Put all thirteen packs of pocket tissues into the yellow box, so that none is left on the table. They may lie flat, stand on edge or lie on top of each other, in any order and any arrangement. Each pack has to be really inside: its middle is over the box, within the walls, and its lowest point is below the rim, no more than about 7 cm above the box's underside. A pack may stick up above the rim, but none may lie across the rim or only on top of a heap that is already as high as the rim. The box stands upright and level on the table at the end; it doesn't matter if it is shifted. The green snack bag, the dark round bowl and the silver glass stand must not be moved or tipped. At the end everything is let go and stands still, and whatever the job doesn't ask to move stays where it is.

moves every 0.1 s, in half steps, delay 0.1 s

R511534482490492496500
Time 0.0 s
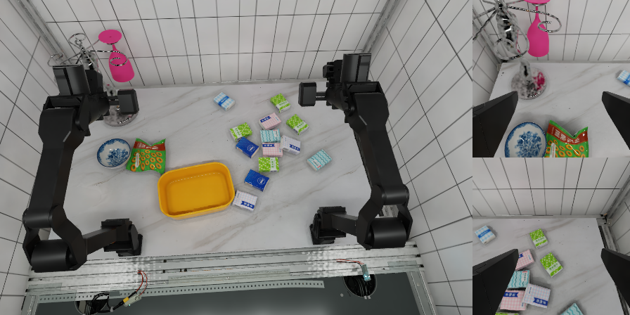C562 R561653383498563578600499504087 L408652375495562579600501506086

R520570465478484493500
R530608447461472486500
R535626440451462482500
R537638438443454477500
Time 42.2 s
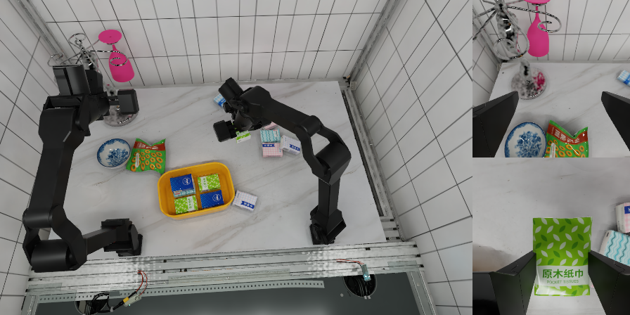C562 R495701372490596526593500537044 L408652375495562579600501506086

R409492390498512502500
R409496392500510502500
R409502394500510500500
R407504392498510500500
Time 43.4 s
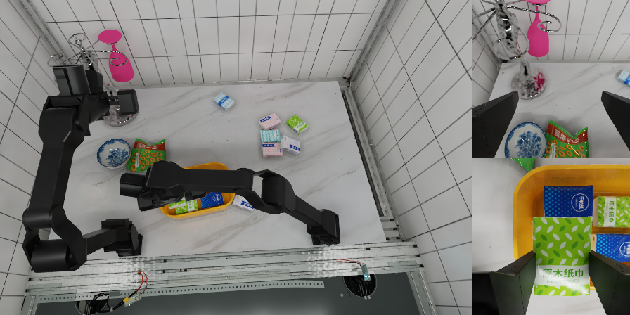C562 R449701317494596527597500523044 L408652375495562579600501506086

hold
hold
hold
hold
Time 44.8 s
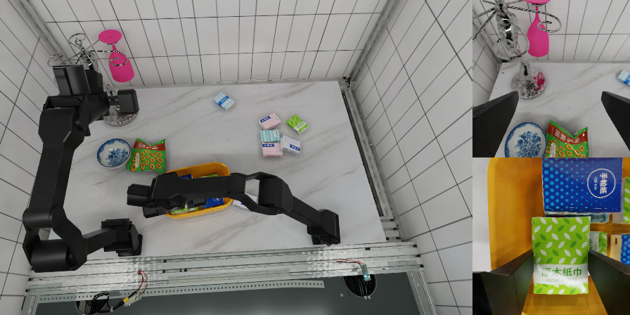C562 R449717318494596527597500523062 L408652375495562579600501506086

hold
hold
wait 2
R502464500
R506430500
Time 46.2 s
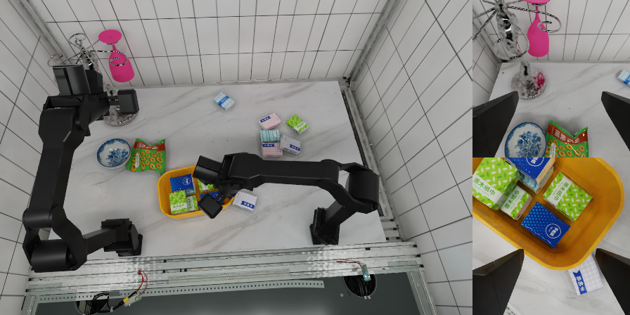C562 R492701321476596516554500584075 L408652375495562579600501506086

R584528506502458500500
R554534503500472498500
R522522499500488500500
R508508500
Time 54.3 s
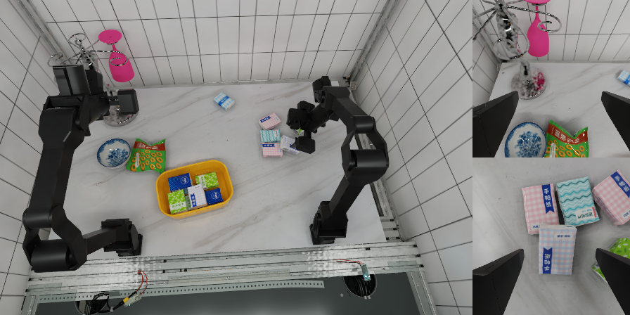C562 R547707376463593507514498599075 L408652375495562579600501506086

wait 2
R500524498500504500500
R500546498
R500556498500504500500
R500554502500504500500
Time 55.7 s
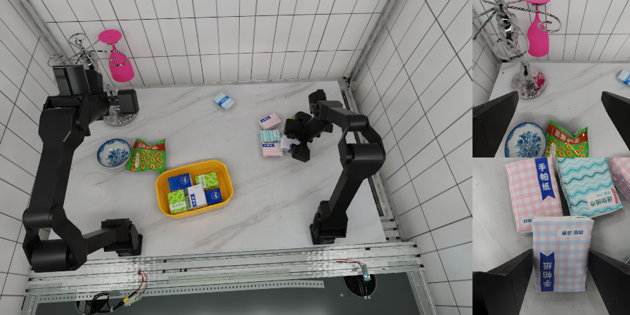C562 R547721375463593508518498598049 L408652375495562579600501506086

R500500500500500500492
R500500502500500500495
R500500500500500500492
R500500500500500500495
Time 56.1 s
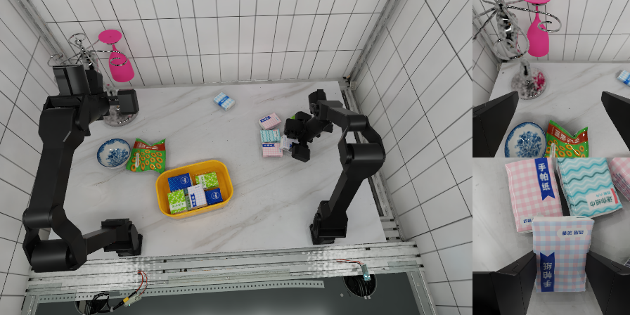C562 R547721375463593508518498598042 L408652375495562579600501506086

R500500500500500500492
R500500500500500500492
R500500500500500500495
R500500500500500500492
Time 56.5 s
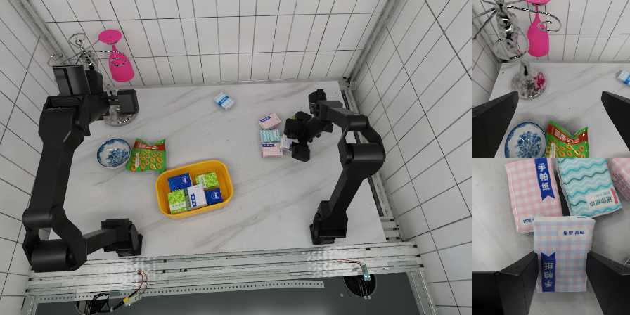C562 R547721375463593508518498598040 L408652375495562579600501506086

R500500500500500500495
R496466496500500500495
R494436492500500500495
R459424468496514498506
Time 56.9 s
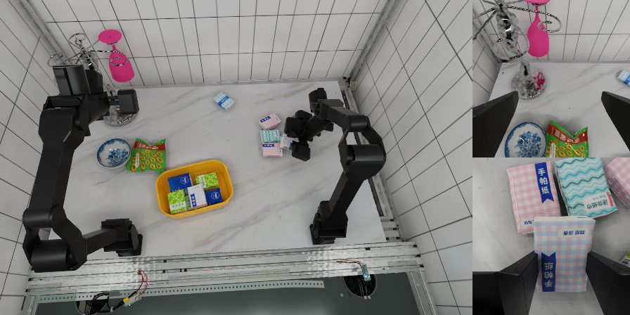C562 R547715375463593508518499598040 L408652375495562579600501506086

R425434444492530494500
R399456427488544491500
R395470423486550489500
R392478421485556487500
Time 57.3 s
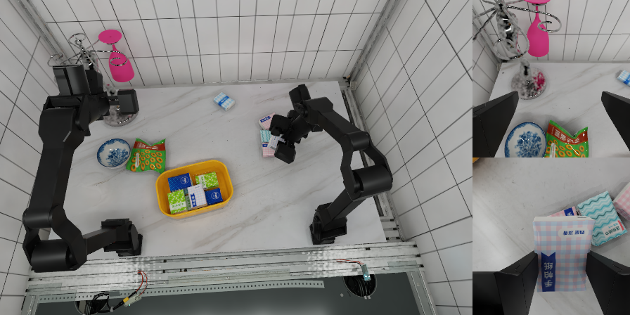C562 R529705362472595510543503590040 L408652375495562579600501506086

R394478421485558487500
R394482421483560487500
R392482421483560487500
R392490421483560485500
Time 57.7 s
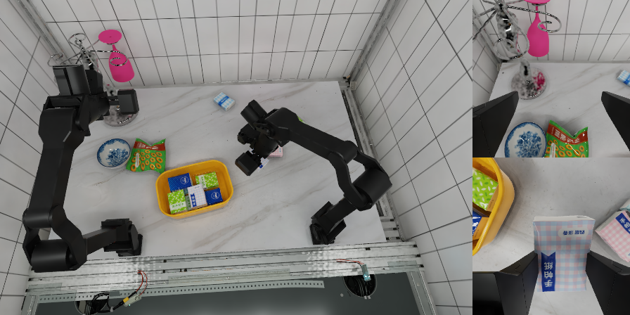C562 R507701346486599508576505565040 L408652375495562579600501506086

R390494421485558485500
R399502427487548487500
R407506434488540491500
R432506451492526494500
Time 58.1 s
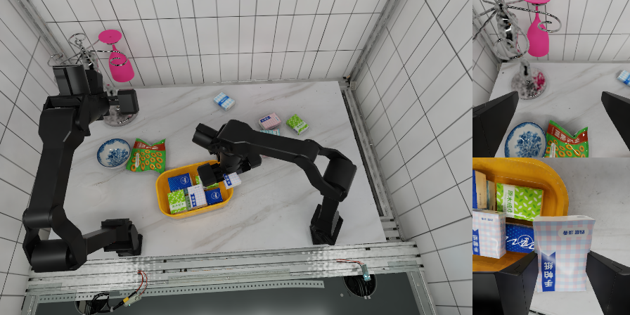C562 R486701331497600503593502536040 L408652375495562579600501506086

R450502464496516496500
R475502483498506498500
R490502494
hold
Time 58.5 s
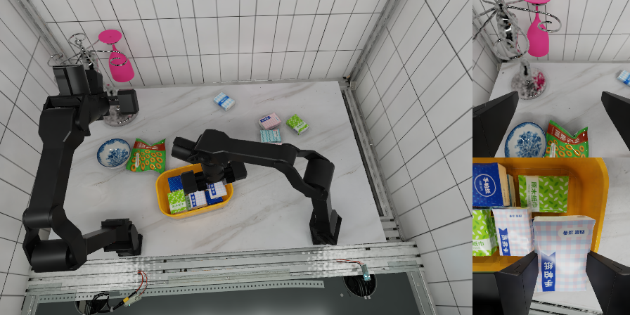C562 R480702327499600501596501528040 L408652375495562579600501506086

hold
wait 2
R494524496500506500500
R490548494500512500500
R492562494500512500500
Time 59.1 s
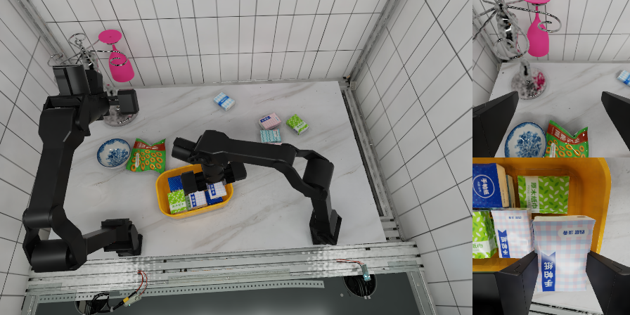C562 R479707326499600501597501525040 L408652375495562579600501506086

R494560498500510500500
R498544500
R500532500
R500518500500500500518
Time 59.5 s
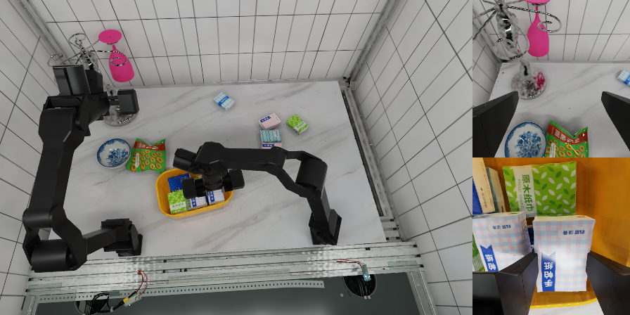C562 R478716326499600501598501520040 L408652375495562579600501506086

R500510500500500500518
R500504500500500500510
hold
hold
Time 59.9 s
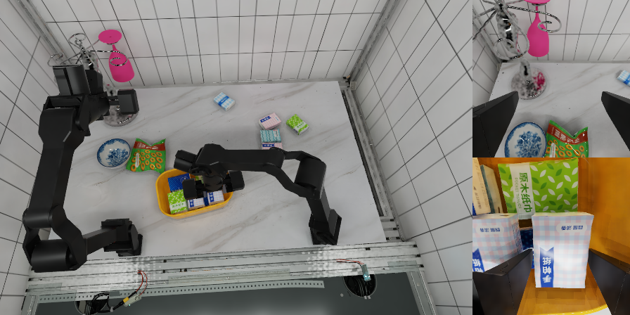C562 R478717326499600501598501520057 L408652375495562579600501506086

hold
R504466500
R504432500
R539424532502502500530
R571438561506506500530
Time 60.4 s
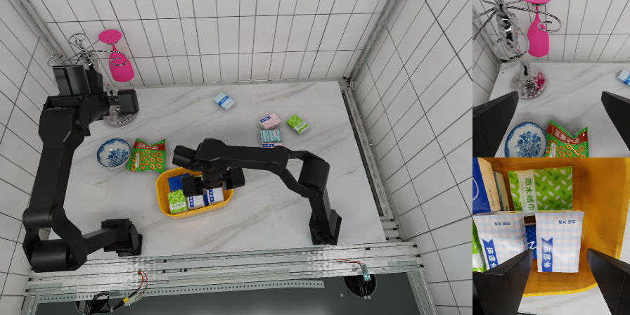C562 R481707327499600501598501520070 L408652375495562579600501506086

R596470585512512501516
R604492589518514501500
R606502591520516499500
R606502593520516499500
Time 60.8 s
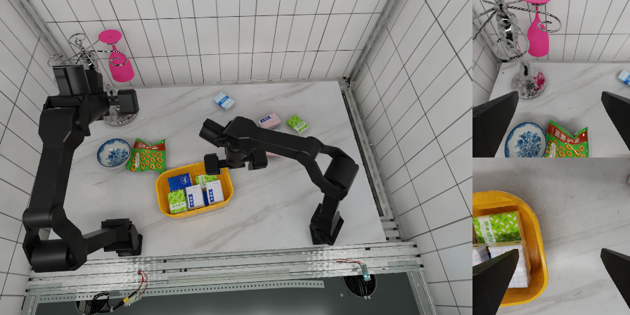C562 R501703345499599511599500511086 L408652375495562579600501506086

R606504593520516501500
R606508593520516501500
R598516587516516501500
R586522578514512501500
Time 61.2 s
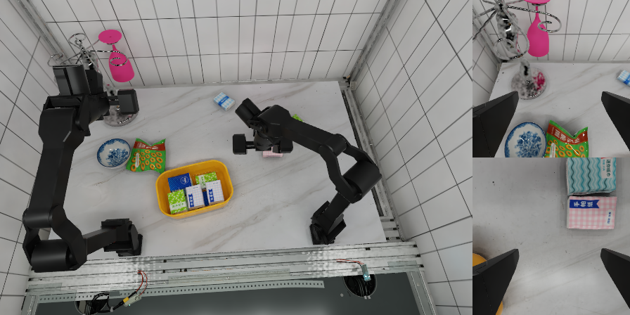C562 R522705363500597524600500499086 L408652375495562579600501506086

R562530555510508500500
R540534536506504498500
R515520515
R506506504
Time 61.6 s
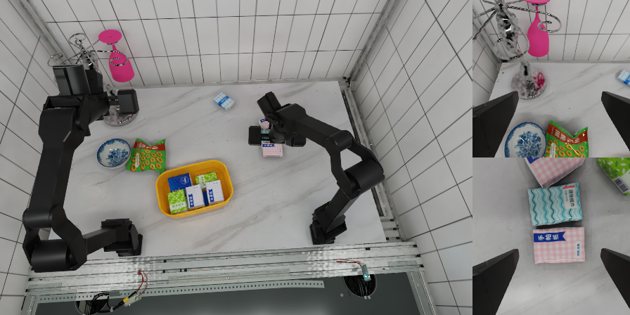C562 R531710371501596529600500496086 L408652375495562579600501506086

hold
hold
hold
R500522500500498500500
R500544502500494500500
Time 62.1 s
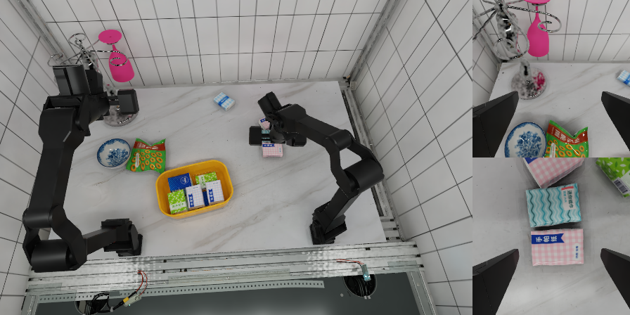C562 R531711371501596529600500496086 L408652375495562579600501506086

R500558502
R500554502500496500500
R498540502
R500530500
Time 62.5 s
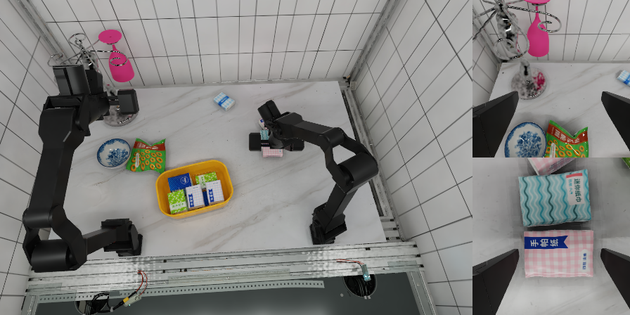C562 R531722372501596529600500499086 L408652375495562579600501506086

R500516500500500500495
R500510500500500500495
R500504500500500500492
R500502500500500500492
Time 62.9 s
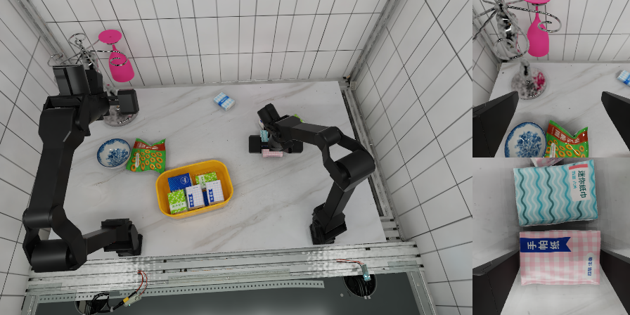C562 R531724372500596529600500499075 L408652375495562579600501506086

R500500500500500500492
R500500500500500500492
R500500500500500500492
R500500500500500500492
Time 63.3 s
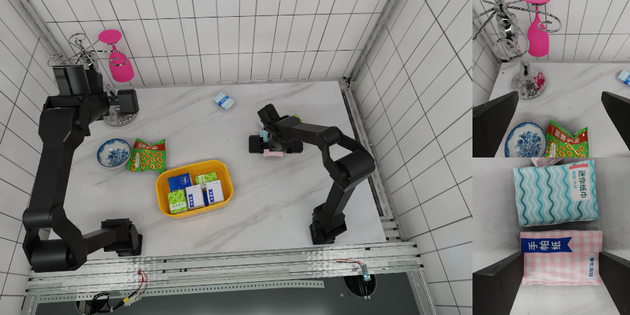C562 R531724372500596529600500499066 L408652375495562579600501506086

R500500500500500500495
R500500500500500500492
R500500500500500500495
R498468498500500500495
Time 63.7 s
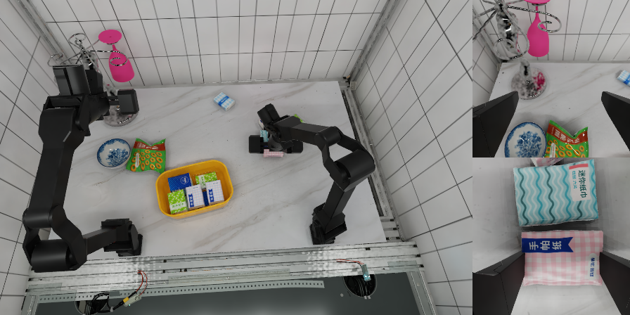C562 R531724372500596529600500499064 L408652375495562579600501506086

R496436496500500500506
R459416478500496502500
R424414460500492502500
R396430447500490502500
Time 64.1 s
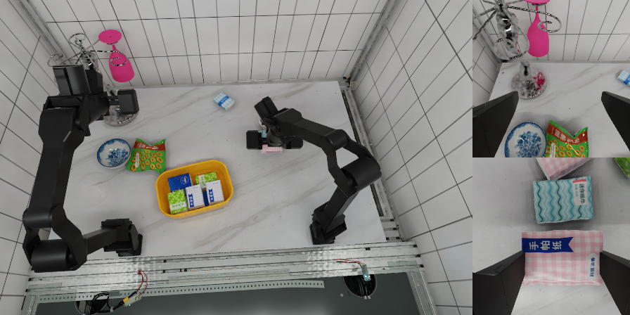C562 R523710368499596528600500503065 L408652375495562579600501506086

R389448443500488500500
R385464441500488500500
R381468440500486502500
R381482438498486502500
